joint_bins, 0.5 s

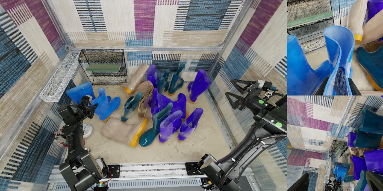R joints -54 59 90 -49 -80 56, 237 -335 482, 89 44 -7, 7 -29 -95, 91. L joints 33 67 45 -4 54 32, 347 366 238, 88 -39 -27, -44 -88 -16, 28. Camera -116 62 876, 63 -2 -77, -3 -100 0

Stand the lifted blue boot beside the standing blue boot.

128 129 126 133 127 131 254 128 129 129 128 128 128 0
